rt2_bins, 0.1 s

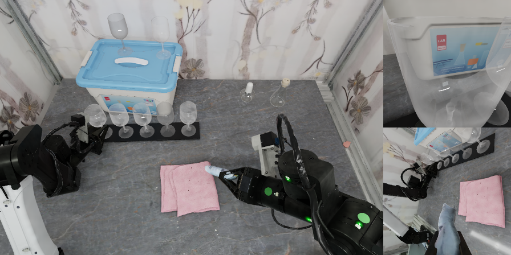R 209 -74 220, 50 70 -51, 15 -65 -74, 21. L 471 327 43, 92 -36 -14, -36 -93 1, 32. Camera -6 -2 712, 58 2 -81, 2 -100 -1

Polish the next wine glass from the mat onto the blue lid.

0 128 128 128 128 128 128 255 128 128 128 128 128 128 166
